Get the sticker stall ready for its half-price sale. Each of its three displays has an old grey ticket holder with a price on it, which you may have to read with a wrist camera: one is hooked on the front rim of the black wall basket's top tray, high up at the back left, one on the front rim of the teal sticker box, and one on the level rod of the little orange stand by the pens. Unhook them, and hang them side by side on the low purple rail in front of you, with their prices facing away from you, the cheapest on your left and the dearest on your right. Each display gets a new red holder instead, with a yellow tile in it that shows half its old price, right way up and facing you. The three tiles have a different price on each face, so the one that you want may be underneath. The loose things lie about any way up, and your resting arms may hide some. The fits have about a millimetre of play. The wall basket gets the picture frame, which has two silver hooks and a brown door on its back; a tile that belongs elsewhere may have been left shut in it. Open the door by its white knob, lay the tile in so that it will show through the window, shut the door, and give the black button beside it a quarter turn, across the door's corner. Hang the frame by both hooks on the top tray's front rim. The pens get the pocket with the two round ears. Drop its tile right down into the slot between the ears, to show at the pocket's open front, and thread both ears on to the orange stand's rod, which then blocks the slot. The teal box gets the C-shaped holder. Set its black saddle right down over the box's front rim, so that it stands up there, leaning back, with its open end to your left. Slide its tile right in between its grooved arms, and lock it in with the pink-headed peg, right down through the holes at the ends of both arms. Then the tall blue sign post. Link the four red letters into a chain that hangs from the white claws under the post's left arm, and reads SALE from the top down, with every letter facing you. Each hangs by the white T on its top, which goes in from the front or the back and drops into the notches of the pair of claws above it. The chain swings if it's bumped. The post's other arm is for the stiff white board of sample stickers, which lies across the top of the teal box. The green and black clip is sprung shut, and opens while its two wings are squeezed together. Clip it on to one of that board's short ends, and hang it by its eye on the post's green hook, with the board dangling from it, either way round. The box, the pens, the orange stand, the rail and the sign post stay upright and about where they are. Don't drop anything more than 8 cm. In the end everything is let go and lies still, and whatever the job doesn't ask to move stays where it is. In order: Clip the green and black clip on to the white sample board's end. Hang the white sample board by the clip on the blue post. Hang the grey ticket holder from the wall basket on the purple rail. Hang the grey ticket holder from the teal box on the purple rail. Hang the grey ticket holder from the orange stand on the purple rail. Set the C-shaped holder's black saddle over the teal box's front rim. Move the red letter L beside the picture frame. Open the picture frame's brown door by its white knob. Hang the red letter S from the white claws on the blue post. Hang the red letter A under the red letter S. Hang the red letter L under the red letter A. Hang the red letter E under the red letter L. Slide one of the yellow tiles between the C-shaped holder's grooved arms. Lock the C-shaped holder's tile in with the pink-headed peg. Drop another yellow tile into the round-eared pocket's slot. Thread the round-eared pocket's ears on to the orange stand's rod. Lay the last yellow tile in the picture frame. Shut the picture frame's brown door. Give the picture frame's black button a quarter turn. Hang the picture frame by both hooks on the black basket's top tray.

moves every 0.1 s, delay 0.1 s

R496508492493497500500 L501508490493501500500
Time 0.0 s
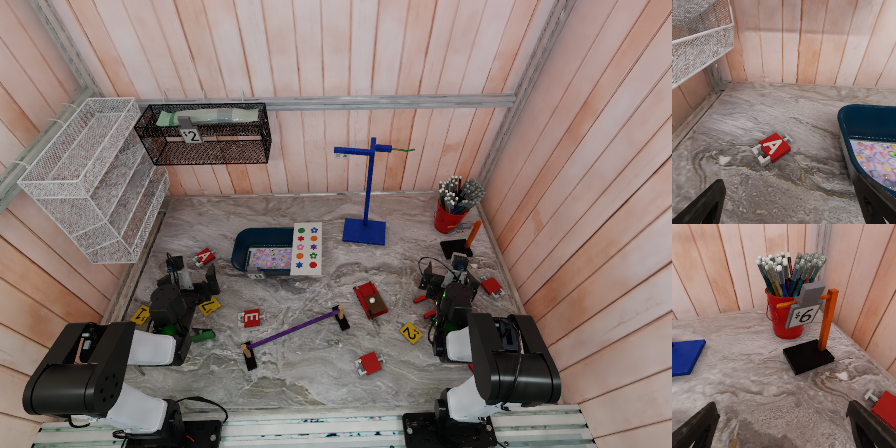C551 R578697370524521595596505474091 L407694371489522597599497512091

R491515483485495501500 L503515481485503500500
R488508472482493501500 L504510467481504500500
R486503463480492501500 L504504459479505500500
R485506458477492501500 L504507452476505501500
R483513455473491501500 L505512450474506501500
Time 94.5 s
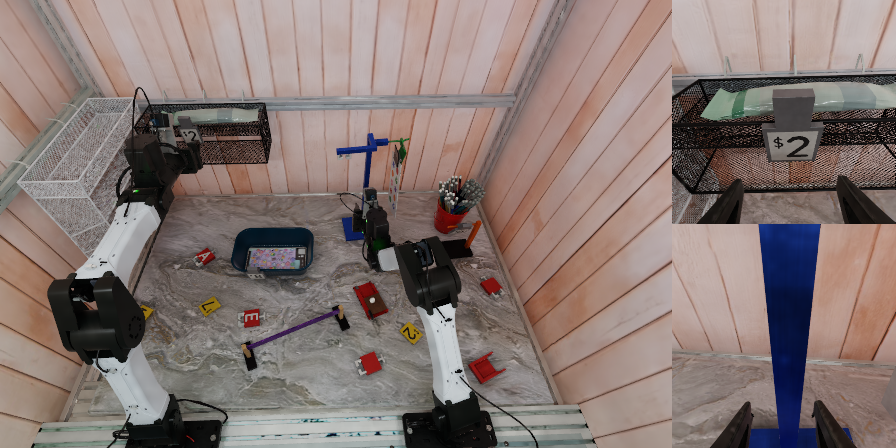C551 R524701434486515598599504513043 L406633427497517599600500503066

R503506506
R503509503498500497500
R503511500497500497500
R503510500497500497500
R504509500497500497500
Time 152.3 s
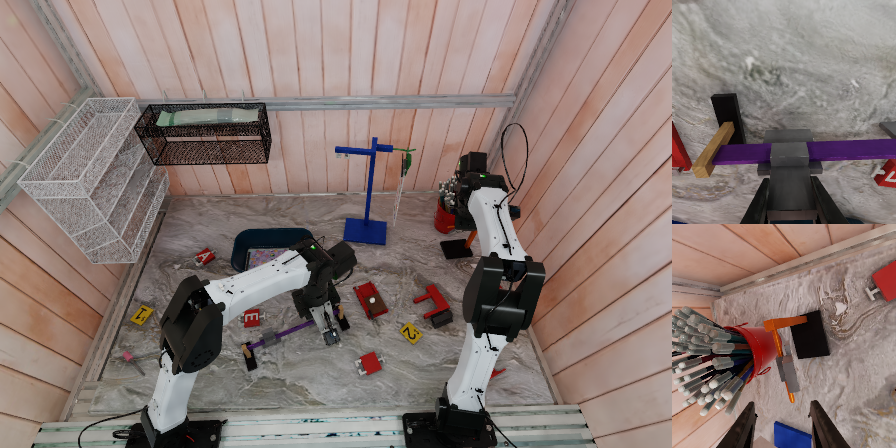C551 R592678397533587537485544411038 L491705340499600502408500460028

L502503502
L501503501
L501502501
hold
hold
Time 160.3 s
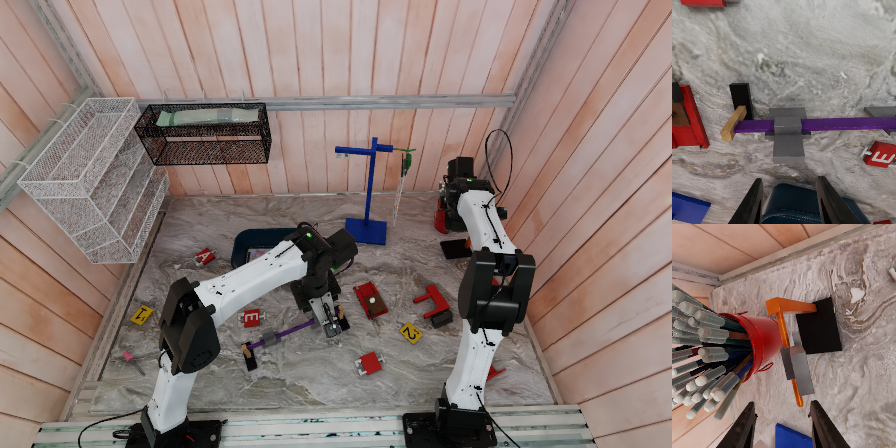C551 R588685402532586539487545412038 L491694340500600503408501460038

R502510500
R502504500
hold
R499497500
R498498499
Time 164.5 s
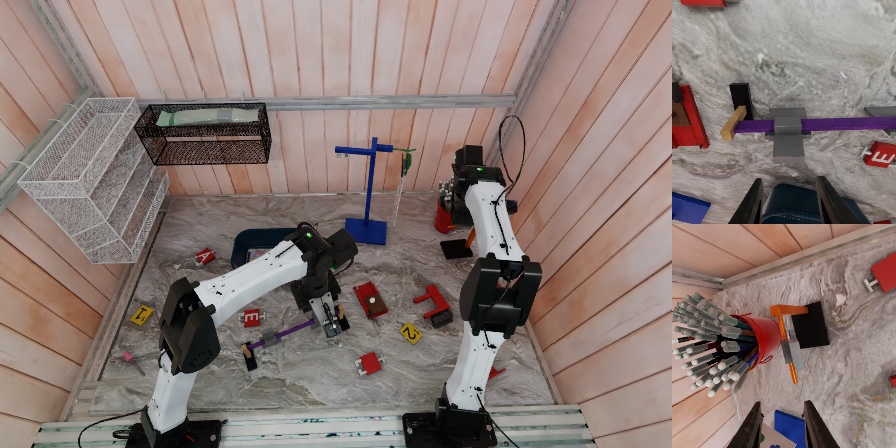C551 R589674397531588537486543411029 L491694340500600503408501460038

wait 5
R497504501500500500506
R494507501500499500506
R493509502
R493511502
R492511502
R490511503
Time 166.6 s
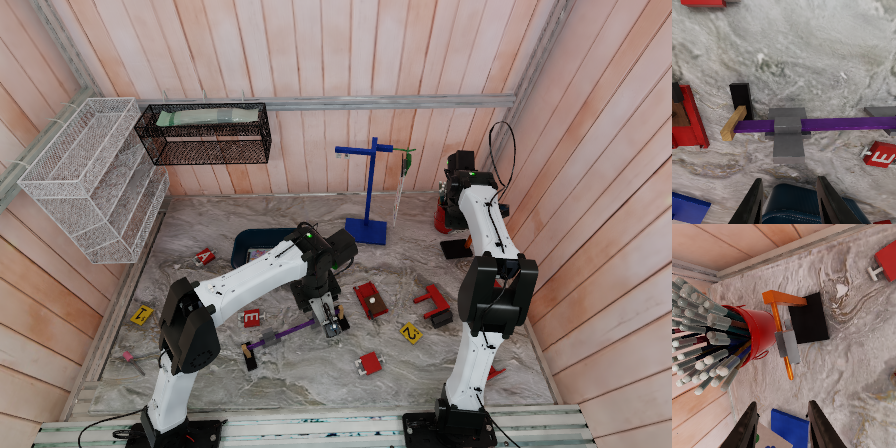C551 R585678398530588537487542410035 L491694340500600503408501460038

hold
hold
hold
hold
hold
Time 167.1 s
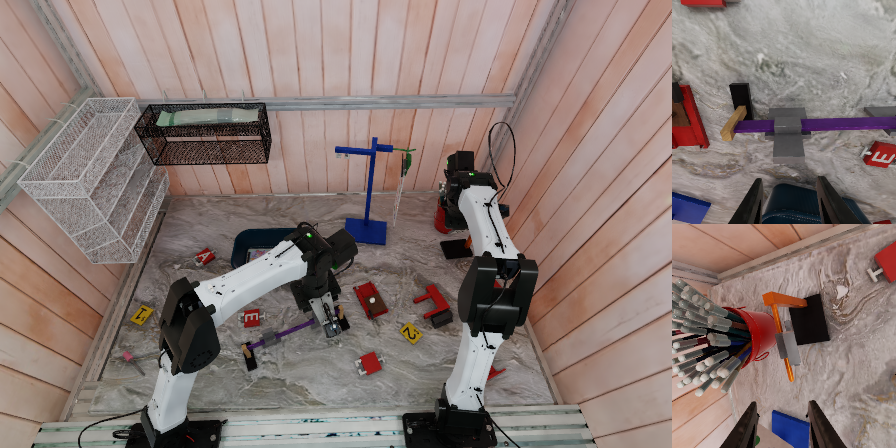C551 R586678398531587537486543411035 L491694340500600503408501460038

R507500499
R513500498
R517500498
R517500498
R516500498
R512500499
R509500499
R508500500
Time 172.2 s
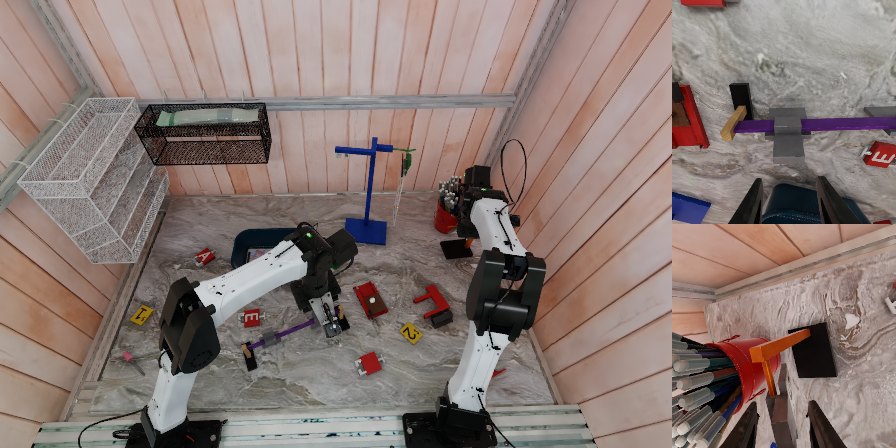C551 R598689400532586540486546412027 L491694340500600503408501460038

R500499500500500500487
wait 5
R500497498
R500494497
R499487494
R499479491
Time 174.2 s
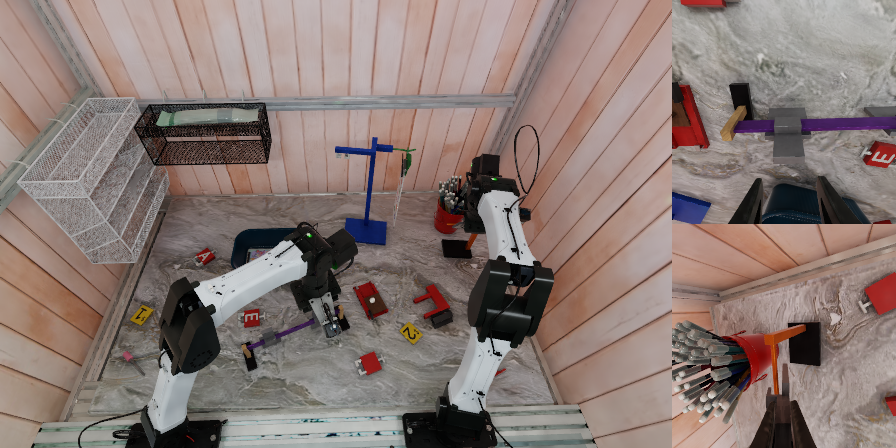C551 R597677394532587538486544411010 L491694340500600503408501460038

R501490502504499499500
R501491503503499499500
R501495503
R501499503
R501501502
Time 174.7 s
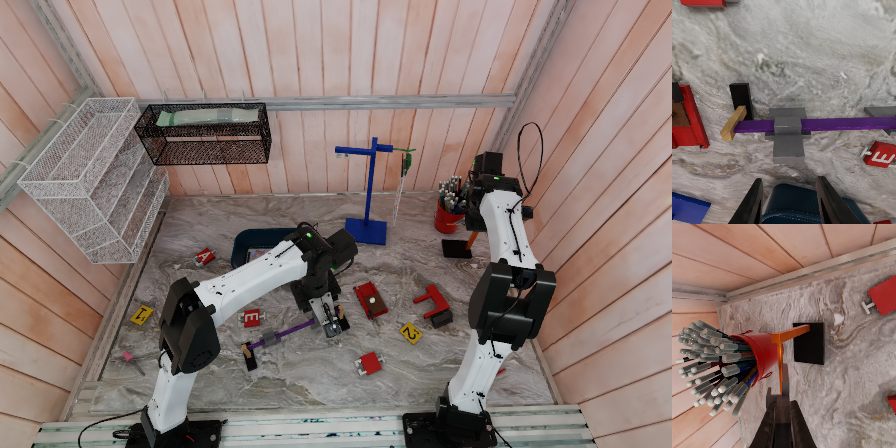C551 R597674394532586540487546412010 L491694340500600503408501460038

R500501502
hold
hold
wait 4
R493503499497493499500 L499499503500491499500
R486504498495485498500 L498498505501483497500
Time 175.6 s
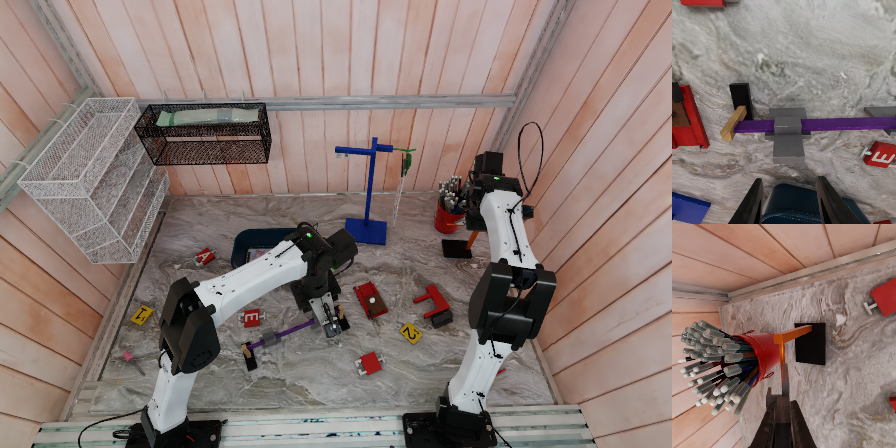C551 R597674395532585541488547412010 L491694340500600503408501460038

R477506494493478497500 L490496505501477496500
R470507489492475496500 L483494504502474495500
R463507485491472495500 L477488505503472494500
R460505485492471495500 L477481507505471492500
R461504484493471495500 L479479507506471491500
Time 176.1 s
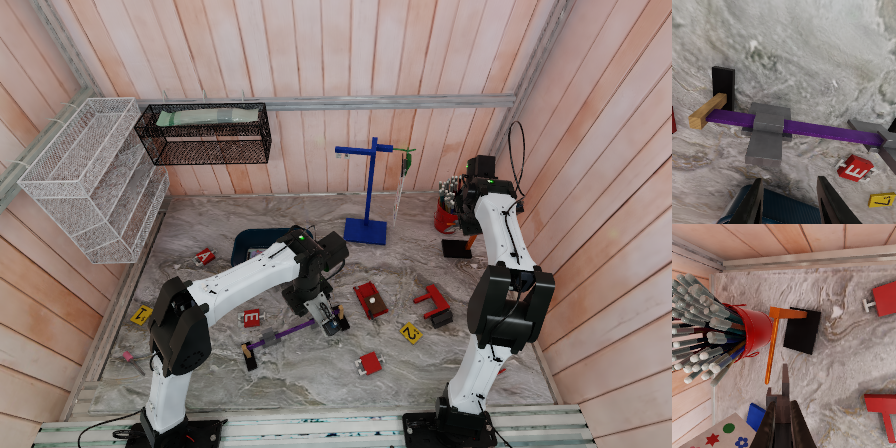C551 R589676392525587541512540409010 L485696339499600502421500438038

R463506483492471495500 L479483506505471491500
R464507483492471495500 L479485506504471492500
R464507483493471495500 L479486506504471492500
R464508481492471495500 L480486506505471491500
R463508480492471495500 L479486506505471491500
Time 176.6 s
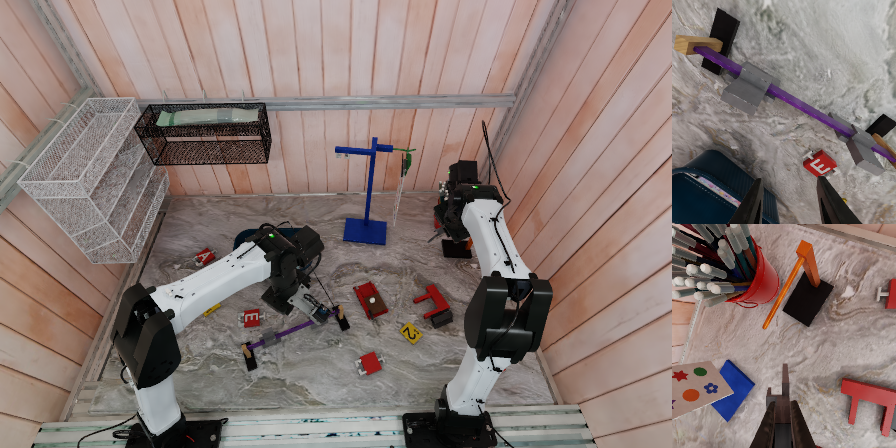C551 R576677388516589543545532417010 L475693340502600506446506416038

R464507481493471494500 L479485506505471491500
R464509479493472494500 L479485507505471491500
R464510478493472495500 L479486506504471491500
R465509478493472495500 L479487506504471492500
R466509478493472495500 L478487506504471492500
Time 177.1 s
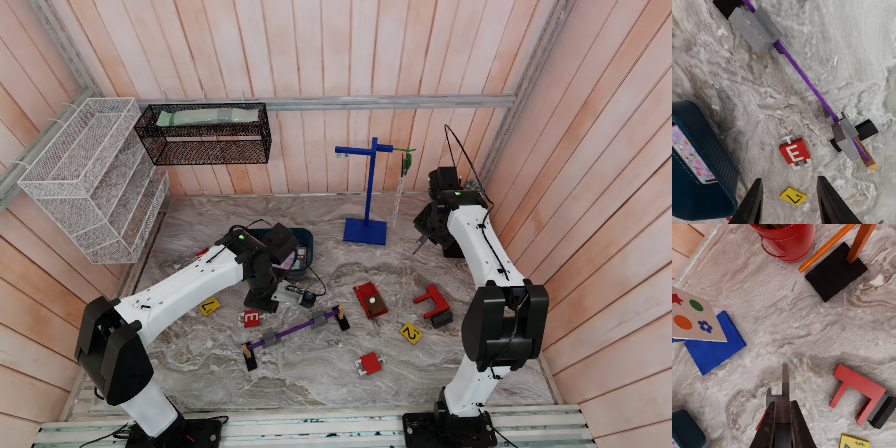C551 R562678383506590542576523439010 L464689341505599510481511402038

R466509478493472495500 L478487506505472492500
R466510477493472495500 L477487506505472491500
R466510477493472495500 L477487506505472491500
R466510477493472495500 L478487507505472491500
R466509477494473495500 L478487507505472492500
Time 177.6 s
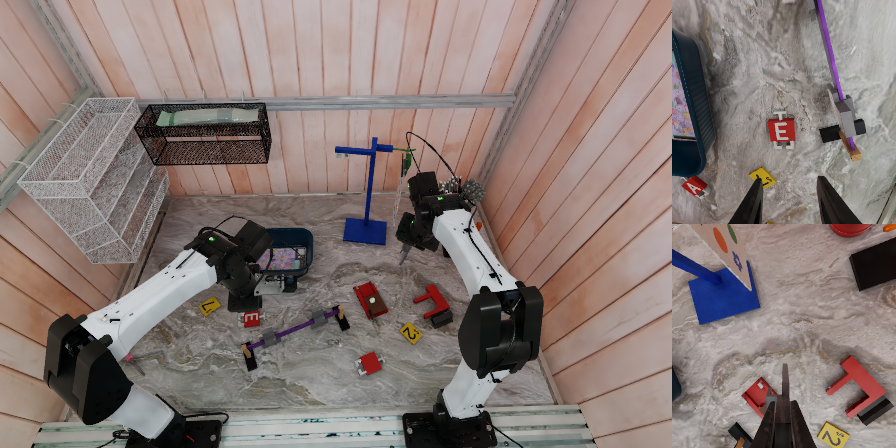C551 R550679379499592540592516464010 L454687341506599514512513402038

R467510477494474496500 L478488506505473492500
R468510476494475496500 L477488505505474492500
R469509477494476496500 L477488505505475492500
R469509477495476496500 L477488506506476492500
R479509481495483497500 L485490506505483494500
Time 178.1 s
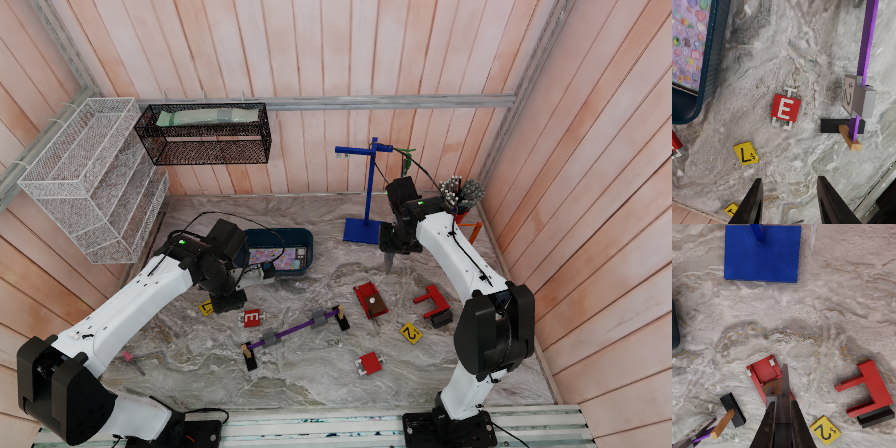C551 R538680374492593536599511495010 L444684341507598518543513411038

R481509482495485497500 L487491505505484494500
R483510483495486497500 L488491505505485495500
R482510483495486497500 L486491505505485495500
R486510485495489498500 L490491505505489495500
R489510486495491498500 L492492505505491496500
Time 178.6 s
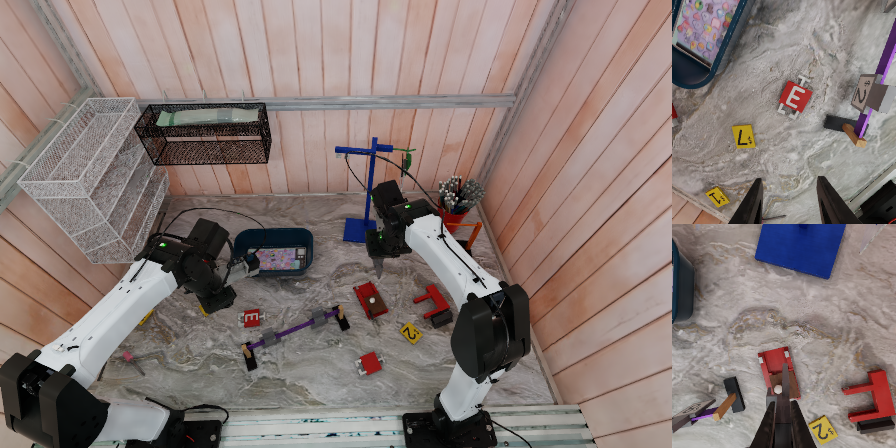C551 R529681371488593534599507515010 L437683342507597521561513421038

R491510487495492498500 L493494504504492496500
R489511487495492498500 L493493504505492497500
R489511487494492498500 L492493504505492497500
R489511488494493499500 L492492504505493497500
R490511488494493499500 L492493504505493497500
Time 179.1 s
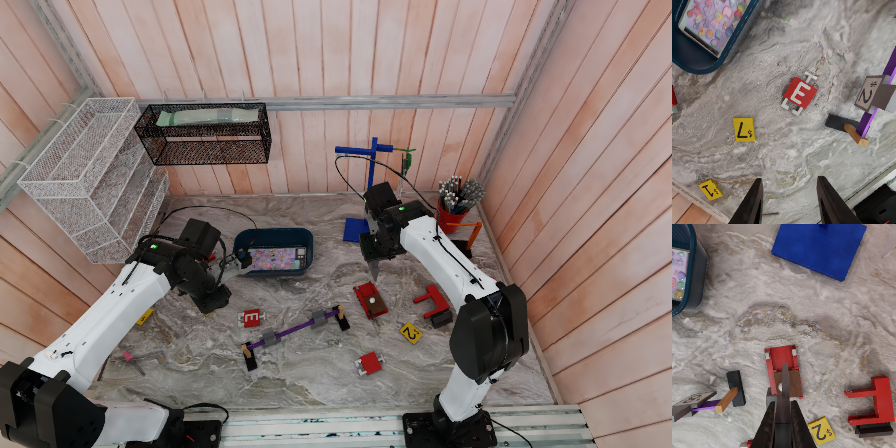C551 R527681369487593533597506522010 L435682342507597522566512426038

R491511490495494499500 L493493504504494497500
R493511491495496499500 L496494504504495497500
R495511492495497499500 L498494504504497498500
R496511493495498499500 L499494504504498498500
R497511493495498499500 L499494504504498498500
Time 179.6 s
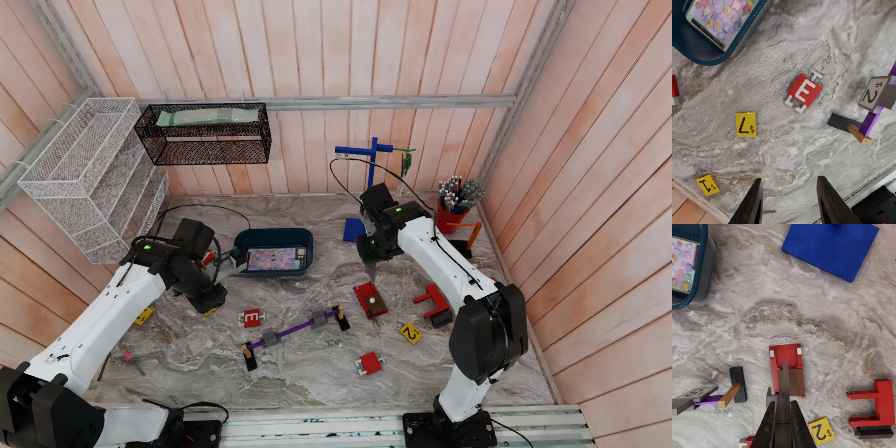C551 R525681368486594532596505527010 L433682342507597523569512429038

R497511493495499499500 L499494504504498498500
R497511493495499499500 L499494504504498498500
R497510493495499499500 L500495504504498498500
R499508494496500499500 L500497504503499499500
R500505496 L501499503
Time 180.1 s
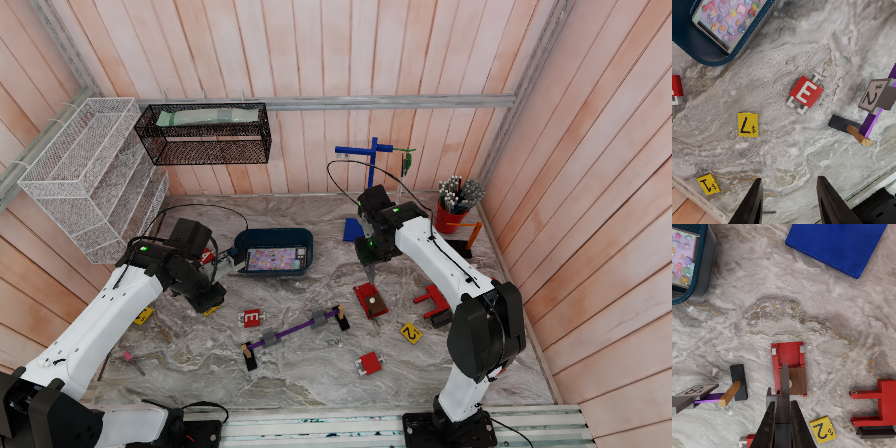C551 R524683367486595529596506528010 L433680342508596525570513430038

R501502498 L500500502
R501502499
hold
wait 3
R490502496499492499500 L491499501501492498500
R479503492499484498500 L483497501501485496500
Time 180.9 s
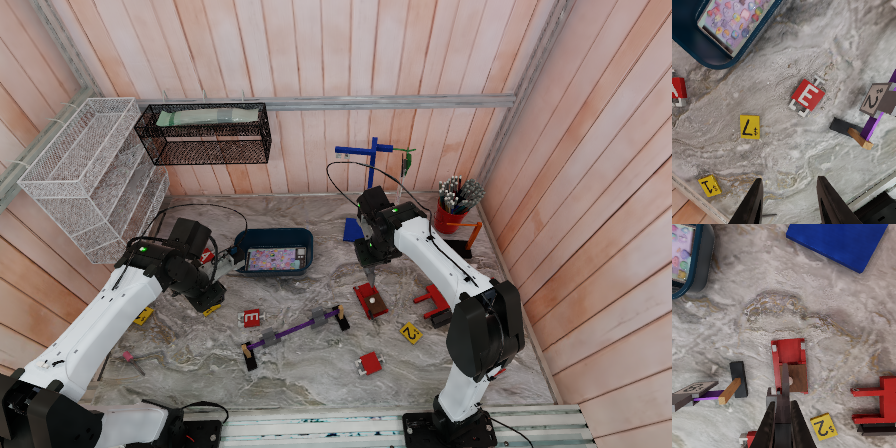C551 R524683367486595528596506528010 L432680343508596526571513431038

R470504489499477498500 L477494501502479495500
R466501489500473498500 L477491501503477494500
R467497491502472499500 L478491501503476493500
R467494493503471499500 L477493501502474492500
R467494492503471499500 L477493502503474492500
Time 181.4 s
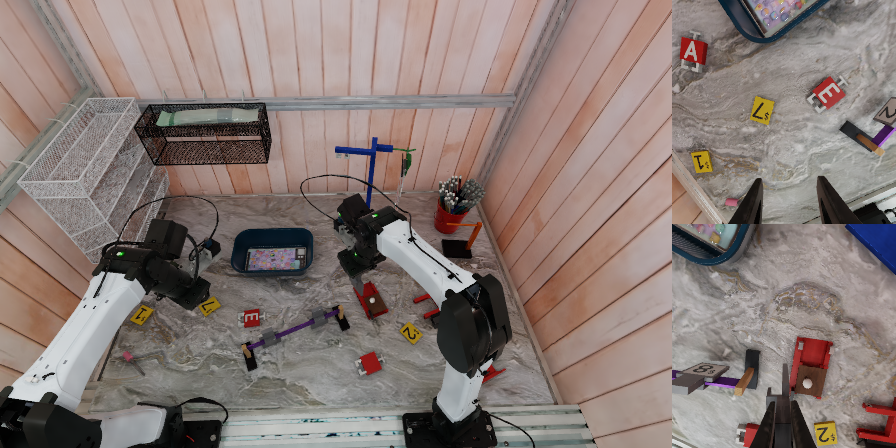C551 R513687362483596520585504552010 L422678343506595531588510454038

R466495492502471499500 L477493502503474492500
R466497490502470499500 L478493501503476492500
R467497490501470499500 L478492501503478493500
R467497489501470500500 L486495501502485495500
R467496489501471500500 L495497501502492497500
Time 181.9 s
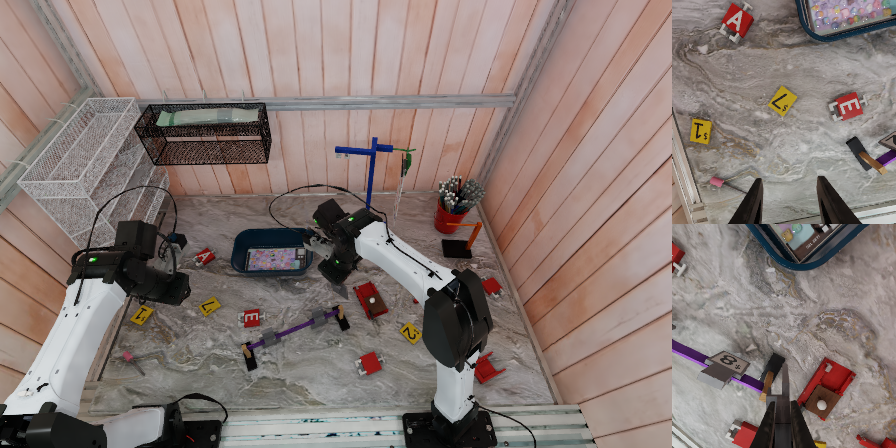C551 R499688357479597513559502581010 L411676343502594535599503487038

R467497488502471501500 L501498501501498498500
R467497488502470501500 L502498501
R467497488501470501500 L501498501
R466497489501470501500 L501498501
R467498488501470501500 L501498501
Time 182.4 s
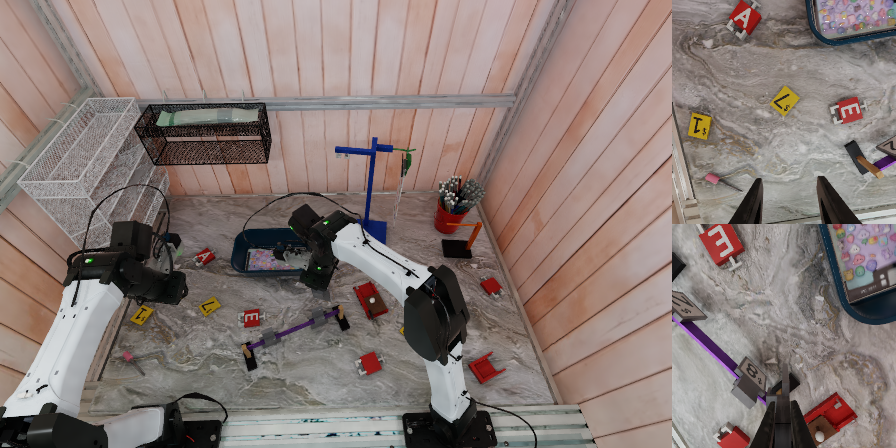C551 R487689354476597507531501595010 L411676343503593535599501489038

R468499485501470501500 L500498501
R468498485500470501500 L500498501
R468498485500470502500 L500498501
R469498485500470502500 L500498501
R472499482500470501500 L500498501
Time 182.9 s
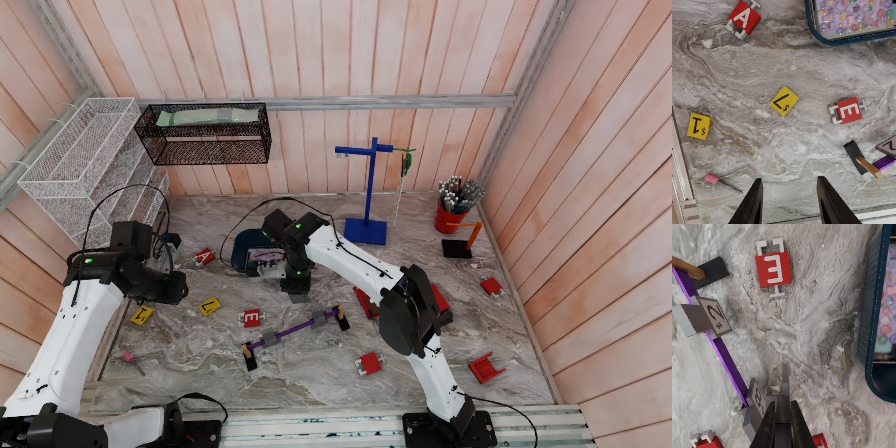C551 R473691350474597499497500600010 L411676343503593535599501489038

R483499476499471501500 L500498501
R495500469499472502500 L500498501
R512501469499479501500 L500498501
R521498474499487502500 L500498501
R519486483502493505500 L500498501
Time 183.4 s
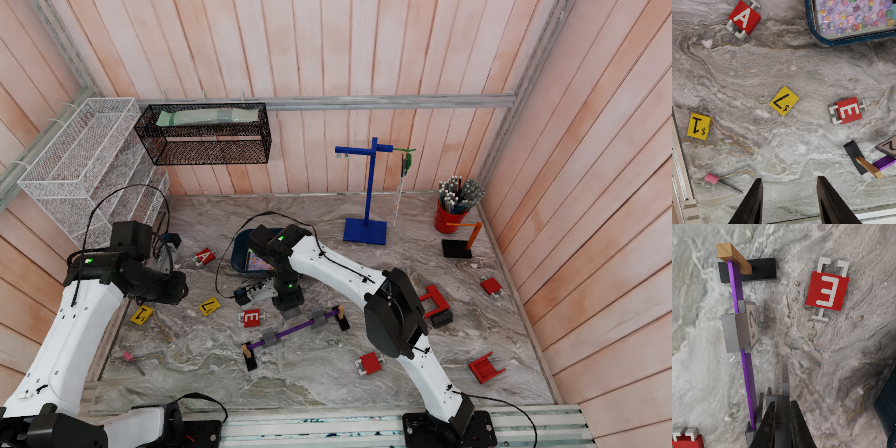C551 R471697340480597488467505594010 L411676343503593535599501489038

R512478491504496509500 L500498501
R504478497504497509500 L500498501
R501487498503498507500
R499494496502498505500
R500497495501498504500
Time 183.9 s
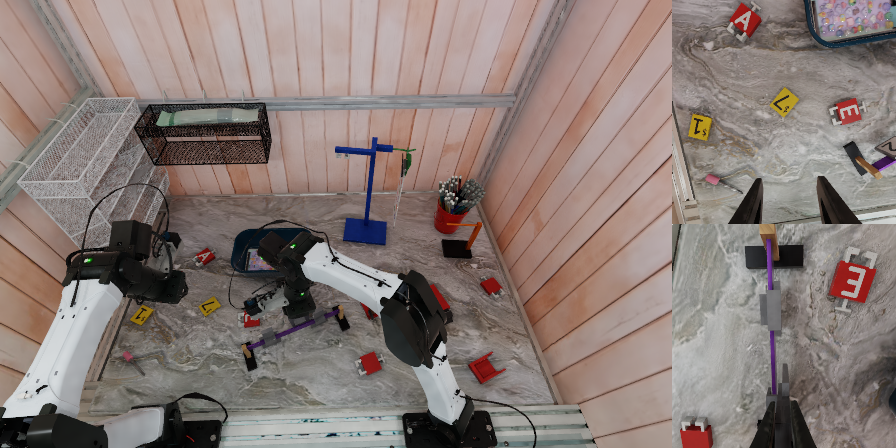C551 R475697336478597489464502593010 L411675343503593536599501489038

R500492497501498504500
R500490497501499504500
R500490496501499504500
R500492495501499504500
R501492495501499504500
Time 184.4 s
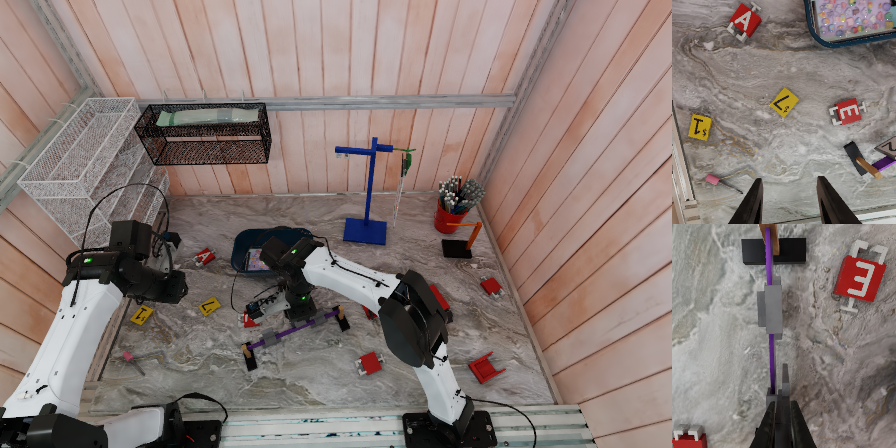C551 R476700336477597489463502593010 L411675343503593536599501489038

R500491495501498504500
R500491495500498503500
R500491495500498503500
R500491495
R500491495
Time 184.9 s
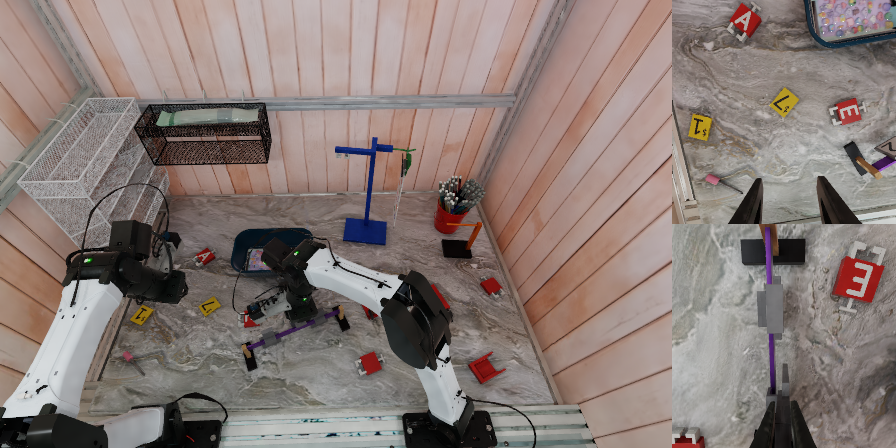C551 R476700336476597490463500593010 L411675343503593536599501489038

R500491495
R500491495
R500492496
R500493496
R500495497
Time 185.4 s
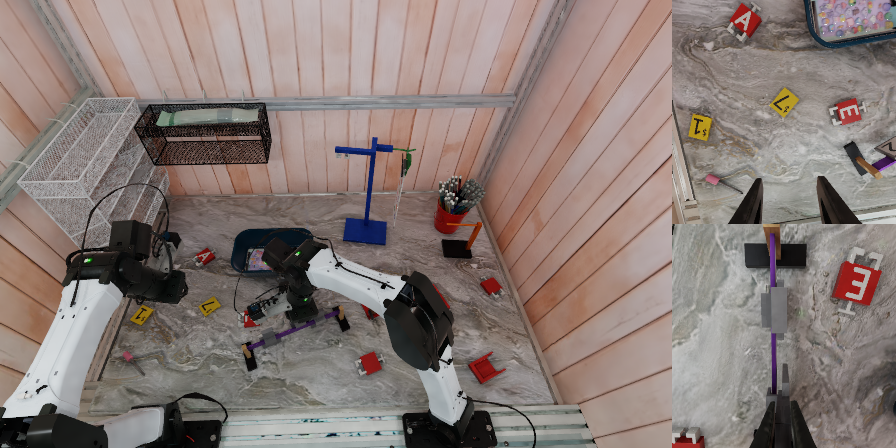C551 R476698335474596490462499593010 L411675343503593536599501489038

hold
hold
hold
R501501502
R500501503
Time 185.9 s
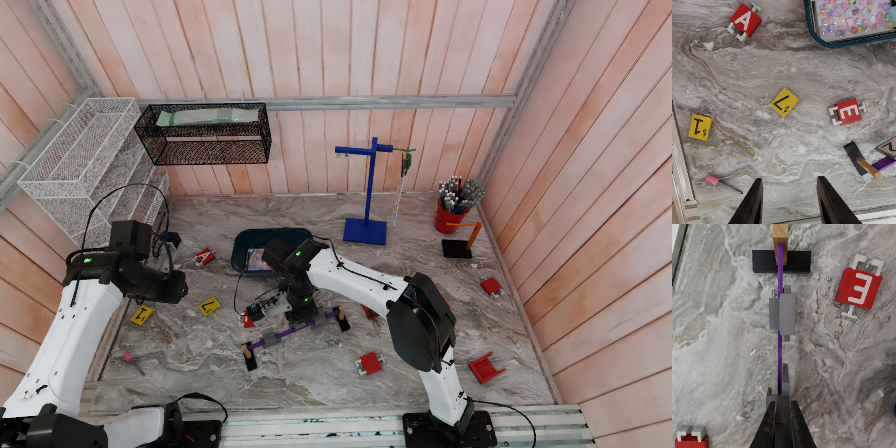C551 R476698334474596489461500592010 L411675343503593536599501489038

R500501503
R500501503
R500501503
R500501503
R500501503
R500501503
R500501502
R500501502
R500501502
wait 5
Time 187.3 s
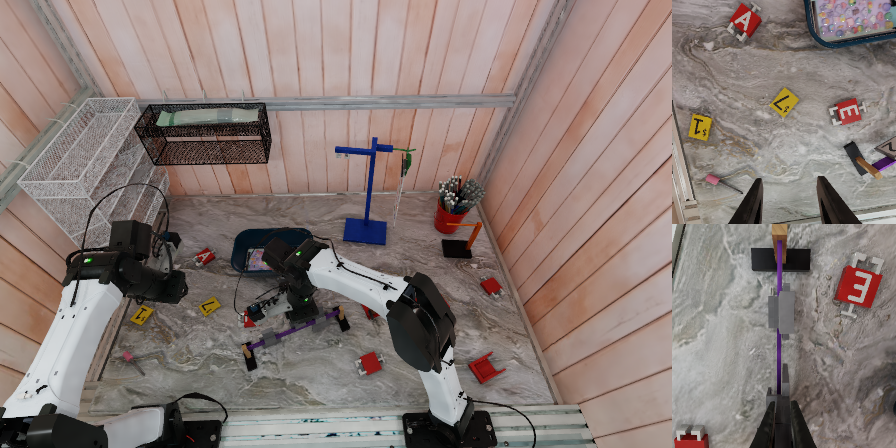C551 R476698334474596489462500592010 L411675343503593536599501489038

R500503500500501500500
R500506501500502500500
R500509501
R500512500
R500511500
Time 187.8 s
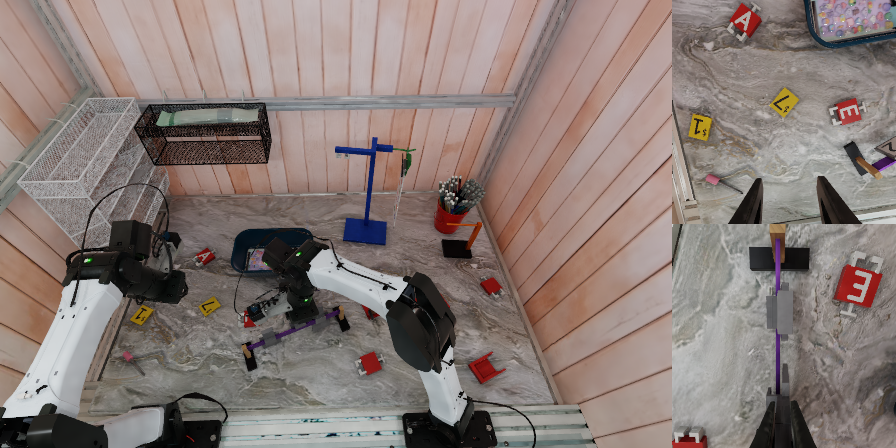C551 R476699335474596490462500592010 L411675343503593536599501489038

R500512500
R500512500
R500513500
R499510500
R499507500
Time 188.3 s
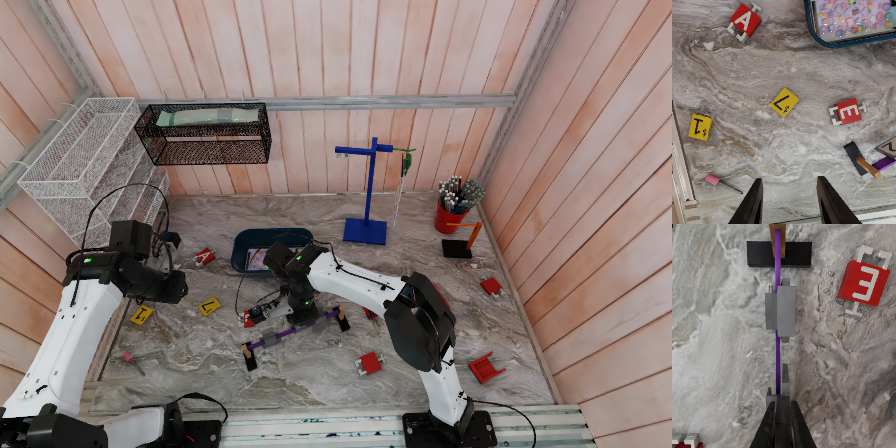C551 R476701335474596490462499593010 L411675343503593536599501489038

R500507500
R501507499
R501507499
R501507499
R501505499
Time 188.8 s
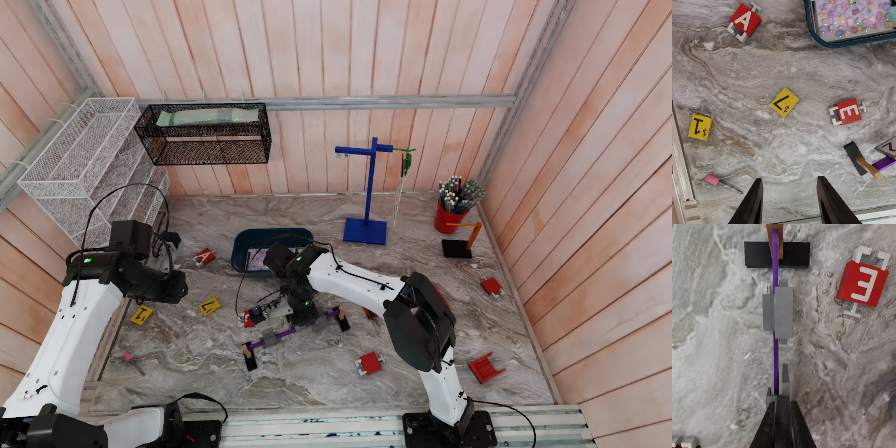C551 R476702335474596490462499593010 L411675343503593536599501489038

R500504499
R500504499
R500503500
R500502500
hold
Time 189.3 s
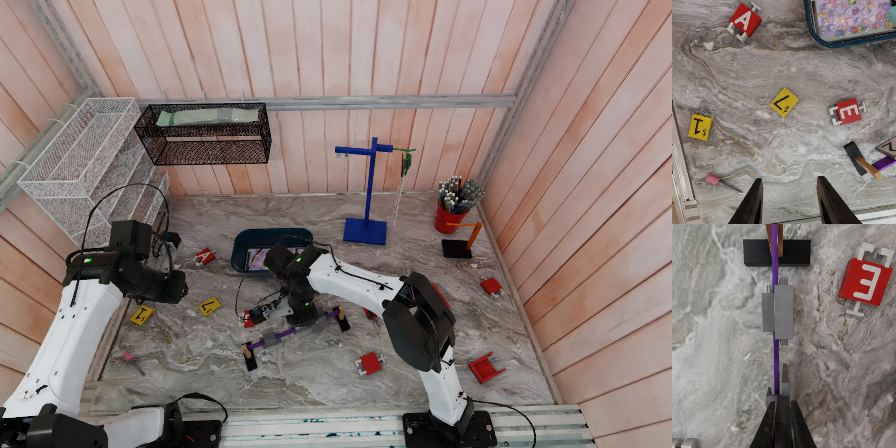C551 R476703335474596490463499593010 L411675343503593536599501489038

hold
hold
hold
R500499500500500500518
R500499500500500500518
R500499500500500500512
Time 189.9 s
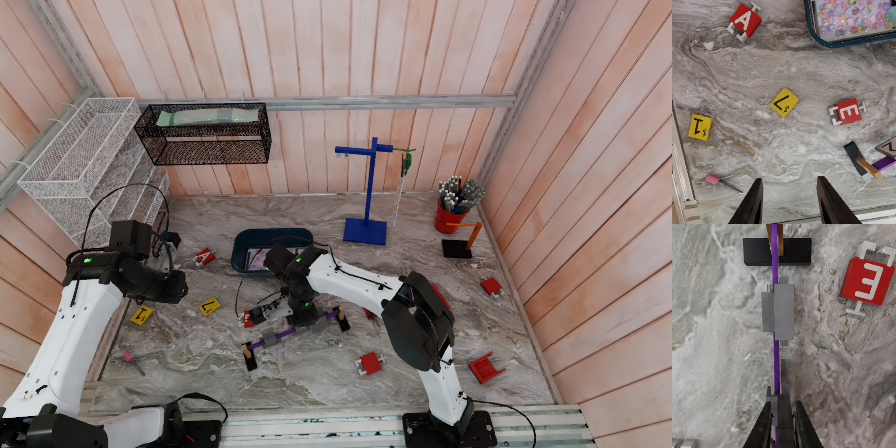C551 R476703335474596490463500593021 L411675343503593536599501489038

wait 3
R501496501
R502493502
R504484503
R505475503
R507468503
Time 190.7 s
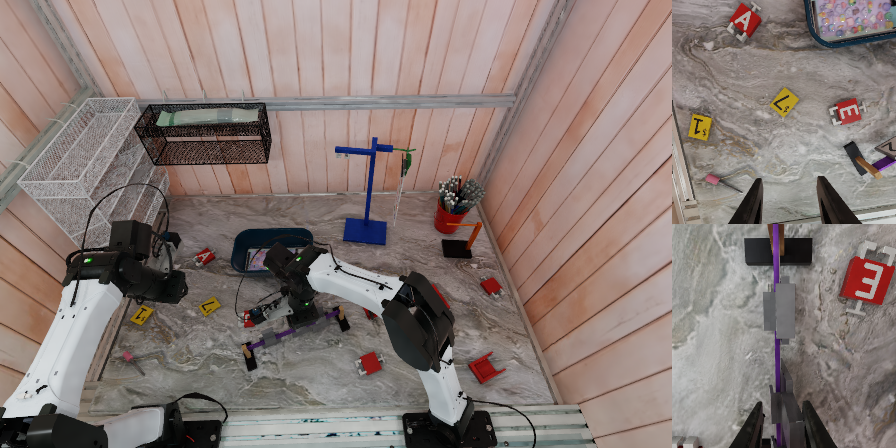C551 R476702335474596490463500593027 L411675343503593536599501489038

R509464503
R509472500
R507479498
R505485497
R503486498501498502500
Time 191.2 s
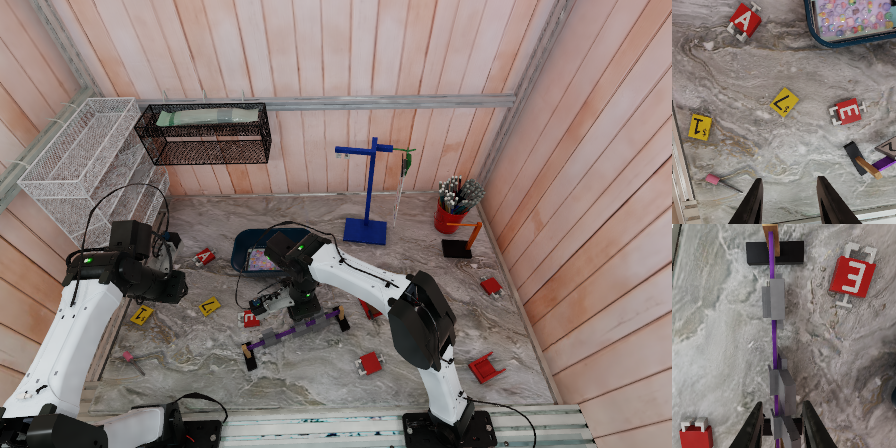C551 R478696336476596489464501593027 L411675343503593536599501489038

R502485499502498503500
R501485500502499503500
R500486500502499503500
R500489500501499503500
R499495500
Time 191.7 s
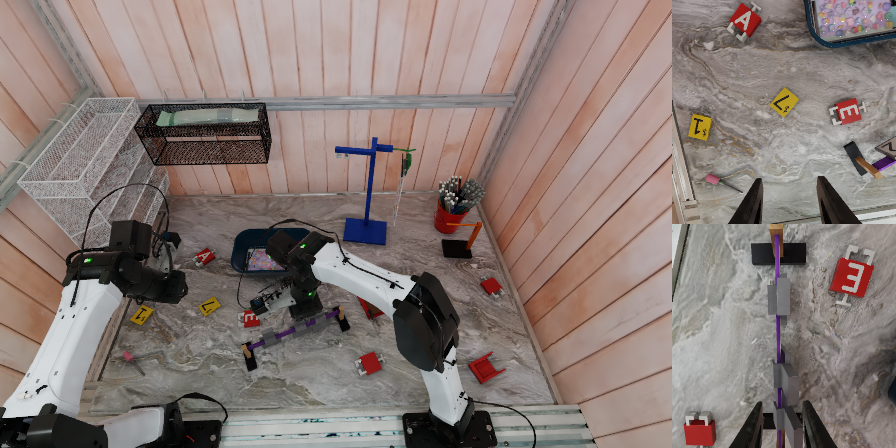C551 R479693336475596490463500593027 L411675343503593536599501489038

hold
hold
R499502499
hold
hold
